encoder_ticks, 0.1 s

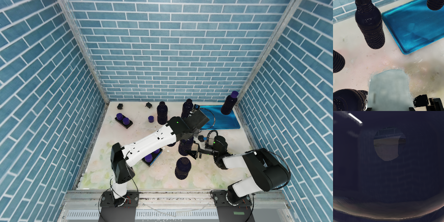R joints 19 88 17 56 -54 -10, 255 -73 125, 28 95 -15, 96 -28 -3, 74. L joints -61 107 113 -56 -28 -27, 304 -73 280, 68 -26 -69, -39 -92 -4, 34. Camera -115 70 882, 65 -2 -76, -1 -100 2
2265,3045,2245,2687,1439,1929,74,1360,3271,3328,1412,1724,1746,34

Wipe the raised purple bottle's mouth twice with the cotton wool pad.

2266,3046,2251,2700,1434,1929,35,1356,3229,3280,1474,1712,1753,0
